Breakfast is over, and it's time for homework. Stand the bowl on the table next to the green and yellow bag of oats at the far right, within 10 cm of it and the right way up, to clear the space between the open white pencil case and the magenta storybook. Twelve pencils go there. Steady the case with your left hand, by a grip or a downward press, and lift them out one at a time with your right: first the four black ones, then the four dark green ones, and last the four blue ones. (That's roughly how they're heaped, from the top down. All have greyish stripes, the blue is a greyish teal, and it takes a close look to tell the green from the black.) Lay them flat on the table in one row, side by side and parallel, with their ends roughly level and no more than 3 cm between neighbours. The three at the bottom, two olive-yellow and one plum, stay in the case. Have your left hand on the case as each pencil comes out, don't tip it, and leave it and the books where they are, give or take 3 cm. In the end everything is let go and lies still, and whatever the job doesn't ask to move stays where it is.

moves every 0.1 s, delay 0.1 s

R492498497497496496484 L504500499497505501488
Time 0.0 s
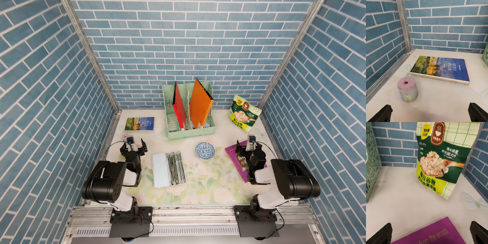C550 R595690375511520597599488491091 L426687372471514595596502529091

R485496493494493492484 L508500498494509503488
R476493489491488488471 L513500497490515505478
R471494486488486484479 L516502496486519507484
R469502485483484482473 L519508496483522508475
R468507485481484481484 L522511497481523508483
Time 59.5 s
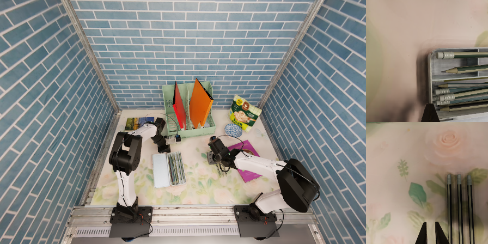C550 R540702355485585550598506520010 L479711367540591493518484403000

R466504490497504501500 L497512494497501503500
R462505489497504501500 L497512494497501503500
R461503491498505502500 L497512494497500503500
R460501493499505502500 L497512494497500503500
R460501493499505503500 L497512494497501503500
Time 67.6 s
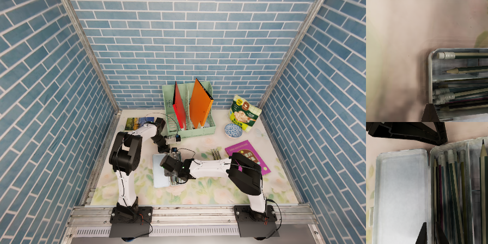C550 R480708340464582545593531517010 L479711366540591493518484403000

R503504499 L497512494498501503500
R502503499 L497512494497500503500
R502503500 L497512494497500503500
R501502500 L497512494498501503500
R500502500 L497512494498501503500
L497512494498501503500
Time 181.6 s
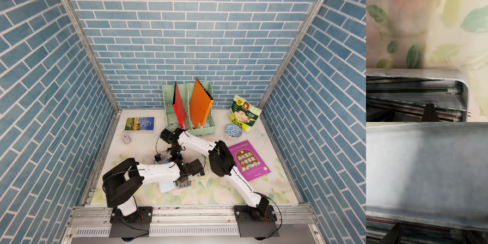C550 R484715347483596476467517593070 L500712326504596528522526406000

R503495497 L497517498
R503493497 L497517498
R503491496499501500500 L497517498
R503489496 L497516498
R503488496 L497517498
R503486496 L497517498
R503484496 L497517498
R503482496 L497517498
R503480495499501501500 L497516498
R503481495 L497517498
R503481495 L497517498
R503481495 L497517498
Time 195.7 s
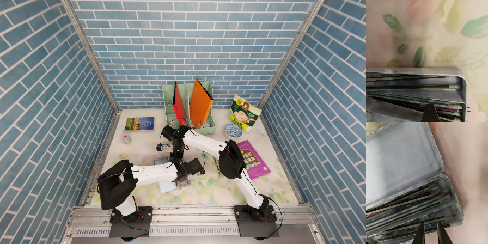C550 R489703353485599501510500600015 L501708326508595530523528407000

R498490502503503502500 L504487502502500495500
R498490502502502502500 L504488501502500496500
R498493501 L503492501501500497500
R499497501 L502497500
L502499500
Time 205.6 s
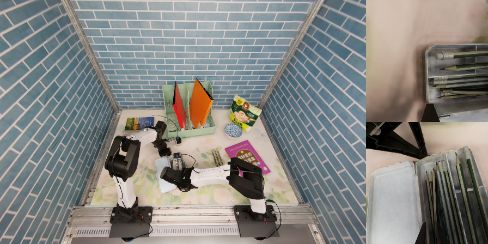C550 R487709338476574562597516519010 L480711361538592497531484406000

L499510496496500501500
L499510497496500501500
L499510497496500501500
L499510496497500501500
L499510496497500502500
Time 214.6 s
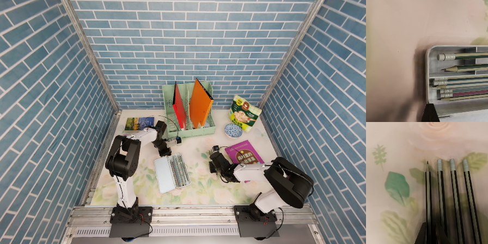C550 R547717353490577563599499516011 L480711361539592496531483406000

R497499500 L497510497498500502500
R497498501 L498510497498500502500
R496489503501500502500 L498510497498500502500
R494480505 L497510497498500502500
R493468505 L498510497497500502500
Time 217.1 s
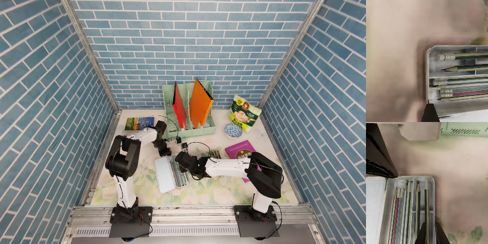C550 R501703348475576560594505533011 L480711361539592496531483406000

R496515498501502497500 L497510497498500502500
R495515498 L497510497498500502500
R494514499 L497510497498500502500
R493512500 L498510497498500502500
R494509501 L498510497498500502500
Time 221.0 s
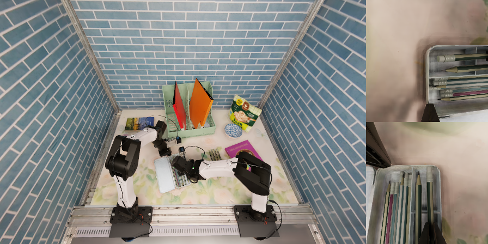C550 R500711347480578559595500531005 L480711361539592496531483406000

R500500500500500500495 L498510497498500502500
R498493501501500501495 L497510497498500502500
R496487501 L497510497498500502500
R496481501 L498510497498500502500
R498477501 L497510497498500502500
R511474502500501501495 L497510497498500502500
R522470504499502501495 L497510497498500502500
R534473507498503501495 L498510496497500502500
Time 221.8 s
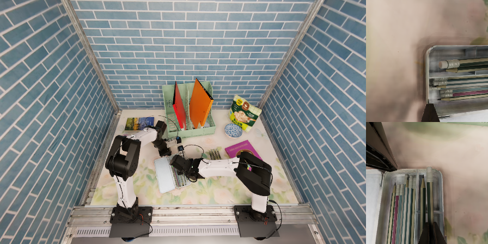C550 R500704348480578559595501530005 L480711361539592496531483406000

R544484509496504500495 L497510497498500502500
R553498508494504497495 L497510497498500502500
R539503502495501496495 L497510497498500502500
R536502501495501497495 L498510497498500502500
R537498502495501499495 L497510497498500502500
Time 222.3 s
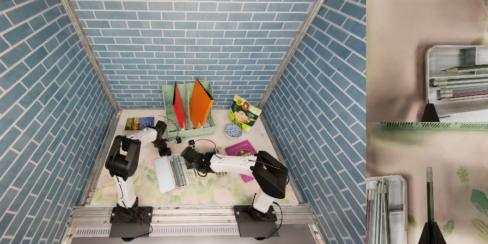C550 R514703351485581556597501524005 L480711361539592496531483406000

R545498504495501499495 L497510497498500502500
R537497504496501499495 L497510497498500502500
R535500503496500499495 L498510497498500502500
R536503503495500498495 L497510497498500502500
R543505503494501498495 L497510496497500502500
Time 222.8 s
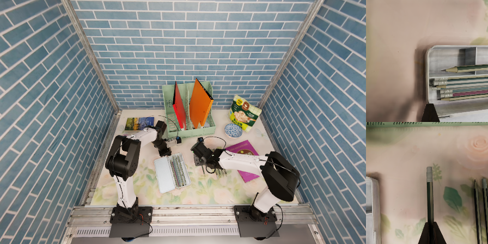C550 R528704354489585552598501519005 L480711361539592496531483406000

R540510504496501499495 L497510497498500502500
R529515501497499499495 L498510497498500502500
R520518499498498500495 L497510496498500502500
R510511500 L497510497498500502500
R505510502501498502495 L498510497498500502500
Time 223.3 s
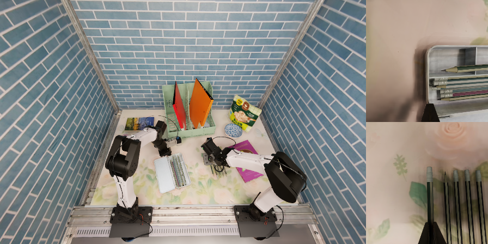C550 R540709355494588547599499515005 L480711361539592496531483406000

R502511501501497502495 L497510497498500502500
R503513501 L497510497498500502500
R504514500 L497510497498500502500
R503513500 L497510497498500502500
R502512501 L497510497498500502500
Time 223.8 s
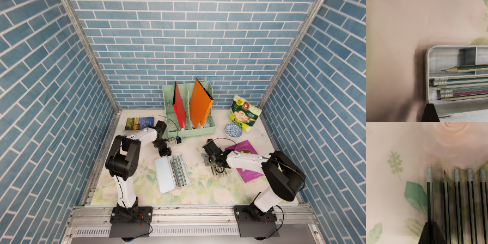C550 R540713356492588547599500516005 L480711361539592496531483406000

R502512500 L498510497498500502500
R503512500 L497510497498500502500
R503508499 L497510497498500502500
R503505500 L497510497498500502500
R503503500 L497510497498500502500
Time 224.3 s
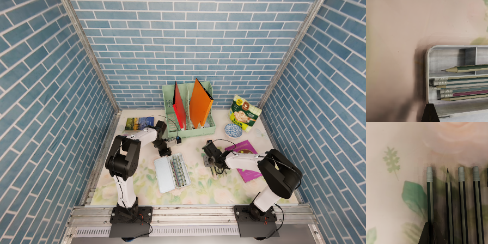C550 R540715356491587548599501516005 L480711361539592496531483406000

R504504499 L497510497498500502500
R504504499 L497510496497500502500
R504504498 L497510497498500502500
R503503498 L497510497498500502500
L497510497498500502500
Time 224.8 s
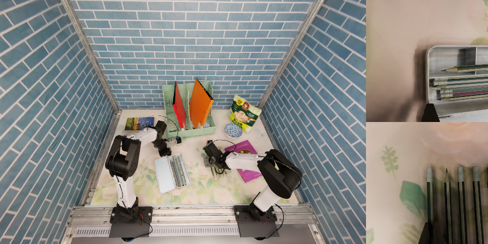C550 R541716356491588547599501517005 L480711361539592496531483406000

L497510497498500502500
L497510497498500502500
L497510497498500502500
L497510497498500502500
L497510496497500502500
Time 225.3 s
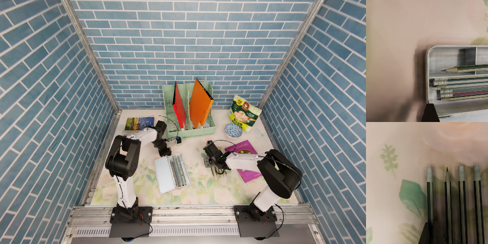C550 R541717356491587548598501517005 L480711361539592496531483406000

R501499500500501500514 L497510497498500502500
R500499500500501500505 L497510497498500502500
L497510497498500502500
L497510497498500502500
L498510497498500502500
L497510497498500502500
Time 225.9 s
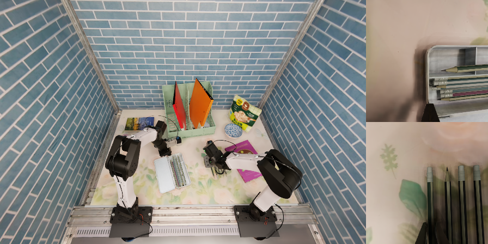C550 R541717356491588547599501517010 L480711361539592496531483406000

L497510496498500502500
R499490502501500500500 L497510497498500502500
R497481504502500501500 L497510497498500502500
R496468504 L497510497498500502500
R494457505 L497510497498500502500
R481463501503499502500 L497510497498500502500
R470476494503498502500 L497510497498500502500
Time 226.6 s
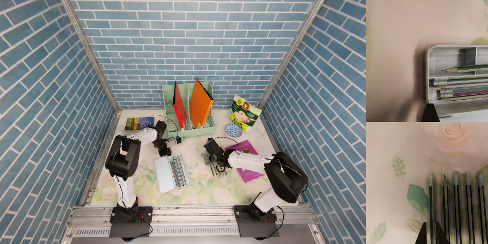C550 R537705357488585551598503518010 L480711361539592496531483406000

R463488489502497502500 L497510497498500502500
R460496488502498502500 L497510497498500502500
R459500493503499502500 L497510496498500502500
R457502494504499503500 L497510496497500502500
R469501498504500503500 L497510497498500502500
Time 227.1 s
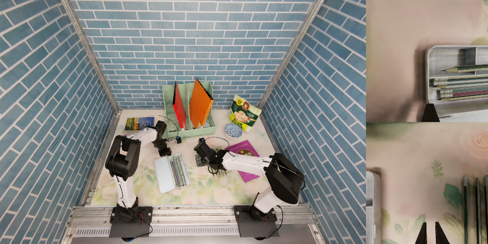C550 R522704351482584551597505525010 L480711361539592496531483406000

R467498500505501504500 L497510497498500502500
R461497501506500505500 L497510496498500502500
R454497500507499506500 L497510497498500502500
R462498500506499505500 L497510497498500502500
R467497501506500505500 L497510497498500502500
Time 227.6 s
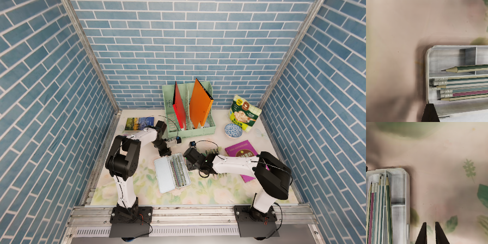C550 R510705348478581553596508528010 L480711361539592496531483406000

R470497503506501504500 L497510496498500502500
R470498503506501504500 L497510497498500502500
R471499501505500504500 L497510497498500502500
R476498502504500504500 L497510497498500502500
R483498503504500503500 L497510497498500502500
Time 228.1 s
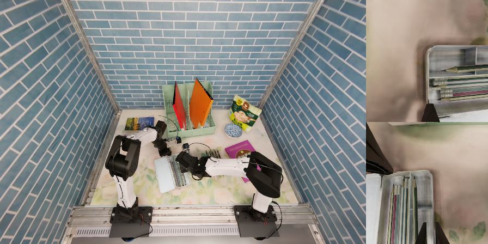C550 R501705347474578556595510529010 L480711361539592496531483406000

R486500503503501503500 L497510497498500502500
R487503502503501502500 L497510496498500502500
R487506502 L497510497498500502500
R486506501503500501500 L497510497498500502500
R486505502503500502500 L497510496497500502500
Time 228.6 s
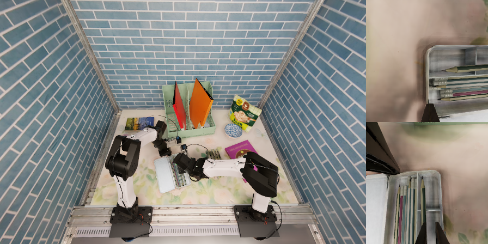C550 R498707346474578557595510529010 L480711361539592496531483406000

R486503502503500502500 L497510497498500502500
R488501503503500502500 L497510497498500502500
R490500503502501502500 L497510497498500502500
R491499504502501502500 L497510496498500502500
R492499504 L497510497498500502500
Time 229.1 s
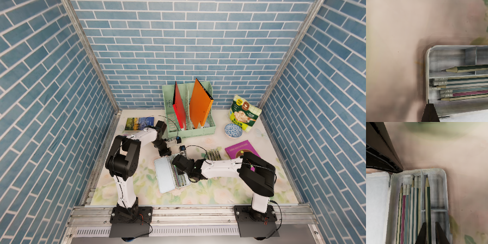C550 R497708346473577557595511529010 L480711361539592496531483406000

R493500503 L497510497498500502500
R493500503 L497510497498500502500
R494500502 L497510496498500502500
R496499502 L497510497498500502500
R498499501 L497510497498500502500
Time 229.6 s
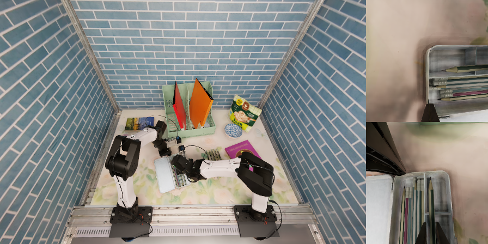C550 R495708347473576559595512529010 L480711361539592496531483406000

L497510496498500502500
L497510496497500502500
L497510497498500502500
L497510497498500502500
R500504499 L497510497498500502500
R501507499499500498500 L497510496498500502500
R502509499 L497510496497500502500
R502509499499500497500 L497510497498500502500
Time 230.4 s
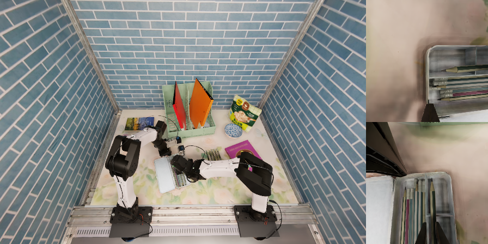C550 R495709347474577559595511529010 L480711361539592496531483406000

R503508499 L497510497498500502500
R502506499 L497510496498500502500
R502504499 L497510497498500502500
R502502499 L497510497498500502500
R502502499 L497510496498500502500
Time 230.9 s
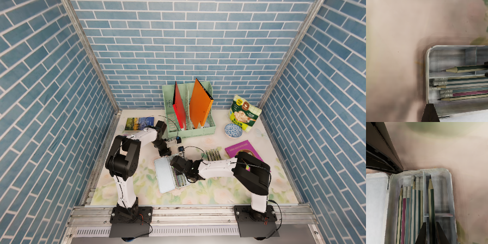C550 R495711347474577559595510529010 L480711361539592496531483406000

R502502499 L497510497498500502500
R502503499 L497510497498500502500
R502502499 L497510497498500502500
R502502499 L497510496497500502500
R502502499 L497510497498500502500
R502502499 L497510497498500502500
R502502499 L497510496498500502500
R502502499 L497510496497500502500
R502502499 L497510497498500502500
R502502499 L497510497498500502500
R502502499 L497510496498500502500
L497510497498500502500
L497510497498500502500
L497510496498500502500
L497510496498500502500
R500501500 L497510497498500502500
L497510496498500502500
L497510496498500502500
R500501500499500499490 L497510497498500502500
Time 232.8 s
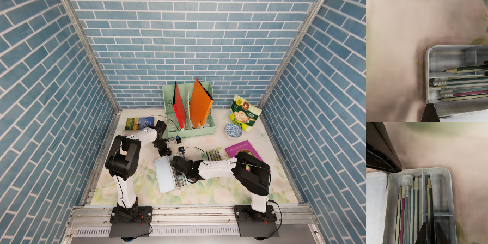C550 R496711347475577559595510529010 L480711361539592496531483406000

R500501500499500499490 L497510497498500502500
R500501500499500499495 L497510497498500502500
R500501500499500499495 L497510497498500502500
L497510497498500502500
R498495501500500500495 L497510497498500502500
R496488502 L497510496498500502500
R497482502 L497510497498500502500
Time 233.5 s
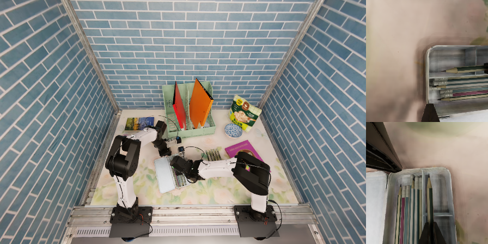C550 R496711347476578558595508529005 L480711361539592496531483406000

R496477502 L497510496498500502500
R506473504 L497510497498500502500
R515467506500501502496 L497510496498500502500
R527469509499502502496 L497510497498500502500
R537476511498503501496 L497510496498500502500
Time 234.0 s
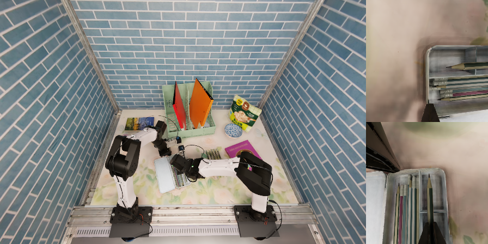C550 R501705349478579557596507526005 L480711361539592496531483406000

R544487510497503498496 L497510496498500502500
R546495508496502497496 L497510497498500502500
R544494508496501497496 L497510497498500502500
R543492508496501498496 L497510496498500502500
R527489506 L497510497498500502500
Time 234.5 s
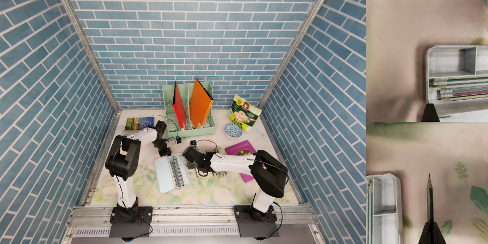C550 R519705353488584554598502519005 L480711361539592496531483406000

R527492505498499500496 L497510497498500502500
R530495506498499500495 L497510496498500502500
R537497507497501499496 L497510497498500502500
R532502508 L497510496497500502500
R521506505 L497510497498500502500
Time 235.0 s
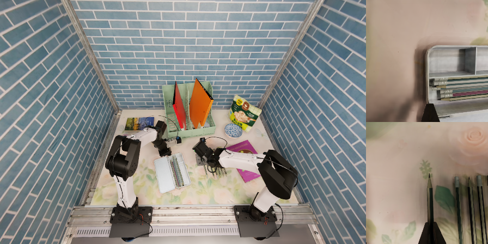C550 R533708356494587549599498515005 L480711361539592496531483406000

R514509503500498502496 L497510497498500502500
R505503504502498504495 L497510496498500502500
R498500507503498505495 L497510497498500502500
R496502506504498505495 L497510497498500502500
R497505505503498504496 L497510496497500502500
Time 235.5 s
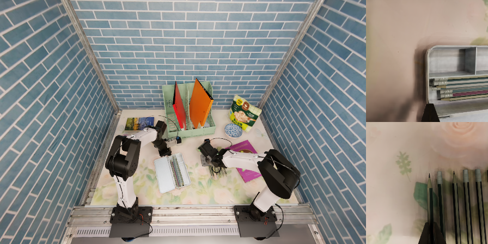C550 R537712356494587548599498515005 L480711361539592496531483406000

R498507504502498503495 L497510497498500502500
R497506504502498503496 L497510497498500502500
R497504504502498504495 L497510496498500502500
R497504504502499504496 L497510496498500502500
R496504504502499503495 L497510497498500502500
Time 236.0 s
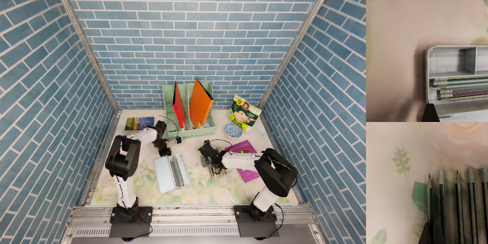C550 R537716356494587548599498516005 L480711361539592496531483406000

R496502504502499503496 L497510496498500502500
R497500503502499503495 L497510496498500502500
R498499502502499503495 L497510496498500502500
R498499501502499503496 L497510497498500502500
R498499501 L497510497498500502500
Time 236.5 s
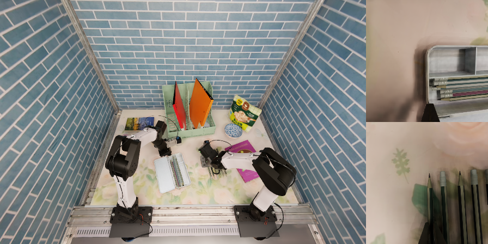C550 R536717356493587549599499516005 L480711361539592496531483406000

R498498501 L497510497498500502500
R499499501 L497510496498500502500
R499498501 L497510497498500502500
L497510496497500502500
L497510497498500502500
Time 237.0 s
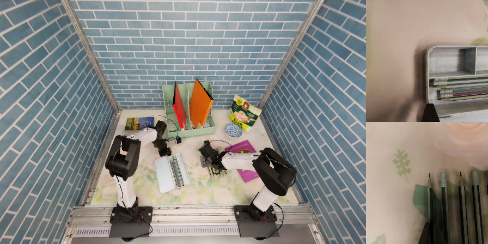C550 R536717357492586550599500516005 L480711361539592496531483406000

L497510497498500502500
L497510496498500502500
L497510496498500502500
L497510496498500502500
R500499500500500500514 L497510496498500502500
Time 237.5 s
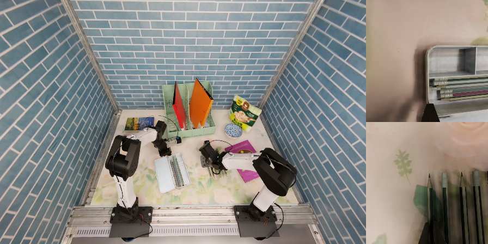C550 R536717357491586550599501517005 L480711361539592496531483406000

R500499500500500500505 L497510496498500502500
L497510496497500502500
R500498501 L497510496497500502500
R500498501 L497510497498500502500
R500498501 L497510497498500502500
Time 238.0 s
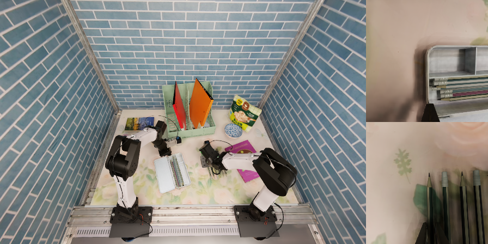C550 R536717357491586550599501517010 L480711361539592496531483406000

L497510496498500502500
R498490502 L497510496498500502500
R496482504501500501500 L497510496497500502500
R496472505 L497510497498500502500
R495464505 L497510497498500502500
R487466494500499500500 L497510496498500502500
R479472483497498499500 L497510496498500502500
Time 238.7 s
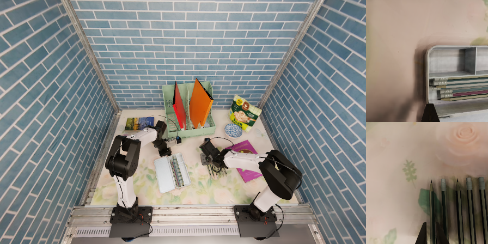C550 R535708358489585551599503517010 L480711361539592496531483406000

R479482480496499498500 L497510496498500502500
R476491475495499498500 L497510496497500502500
R476497474495501498500 L497510497497500502500
R474500473495501498500 L497510497498500502500
R470503472494501498500 L497510497498500502500
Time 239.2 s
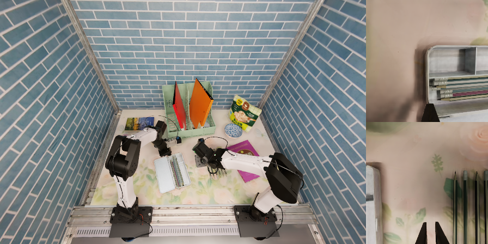C550 R523702348485587546597504524010 L480711361539592496531483406000

R470507473494501497500 L497510497498500502500
R472507474494502497500 L497510496498500502500
R470506474495502497500 L497510496498500502500
R470505473495502497500 L497510497498500502500
R470504474496501497500 L497510497498500502500
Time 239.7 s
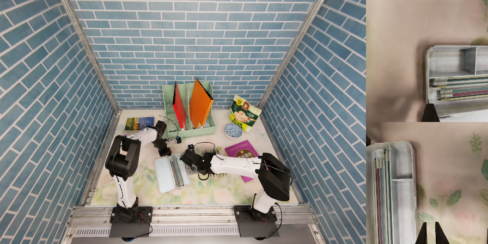C550 R509703337484590540596505527010 L480711361539592496531483406000

R470505474496501497500 L497510497498500502500
R472505475496501497500 L497510496498500502500
R474506477496501497500 L497510496498500502500
R483506483496502497500 L497510497498500502500
R488509485497502497500 L497510496498500502500
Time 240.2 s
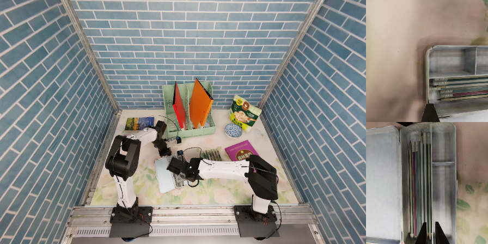C550 R496702328483592536595507530010 L480711361539592496531483406000

R490512487497502497500 L497510496498500502500
R489514486497501497500 L497510496498500502500
R489513488497500497500 L497510496498500502500
R492512491498501498500 L497510496497500502500
R495512493 L497510497498500502500
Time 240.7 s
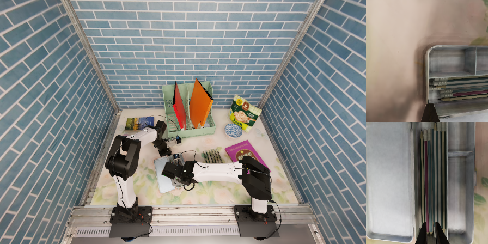C550 R493705325484593534595506530010 L480711361539592496531483406000

R496514494 L497510497498500502500
R496516494 L497510497498500502500
R496517494 L497510497498500502500
R497516494 L497510497498500502500
R499514495 L497510497498500502500
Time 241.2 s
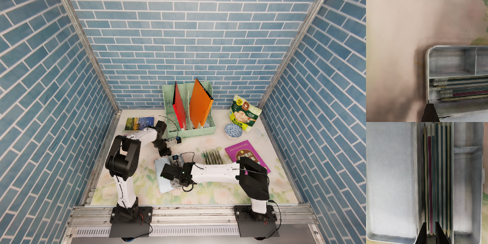C550 R492706324483593533595507529010 L480711361539592496531483406000

R500513496 L497510496498500502500
R501513496499501497500 L497510497498500502500
R502513496499501497500 L497510496497500502500
R502513496499501497500 L497510496498500502500
R501510497 L497510496498500502500
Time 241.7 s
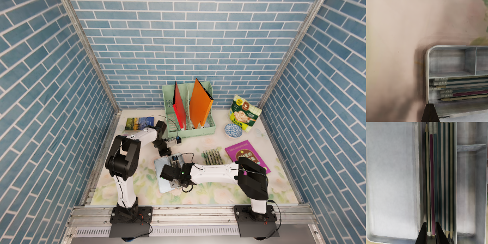C550 R491708323484593533596506529010 L480711361539592496531483406000

R501506498 L497510497498500502500
R501502499 L497510497498500502500
L497510496498500502500
L497510497498500502500
L497510497498500502500
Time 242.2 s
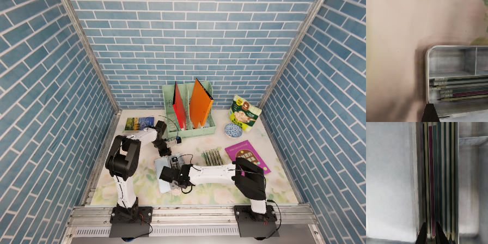C550 R492710322485593532596505528010 L480711361539592496531483406000

L497510497498500502500
L497510496498500502500
R501504500500500499490 L497510496498500502500
R502508500500500498490 L497510497498500502500
R502509500 L497510496498500502500
R502510500499500497500 L497510497498500502500
R502509501 L497510496498500502500
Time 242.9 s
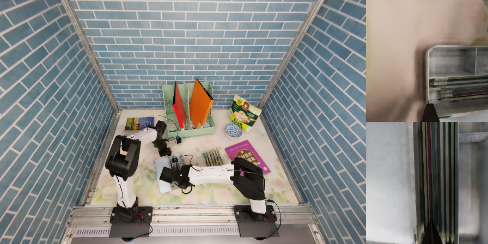C550 R492712322487594532596503528000 L480711361539592496531483406000

R501507501500500498500 L497510496498500502500
R501506501500500498500 L497510496498500502500
R501507501 L497510497498500502500
R501506501500500498500 L497510496497500502500
R501505501 L497510497498500502500
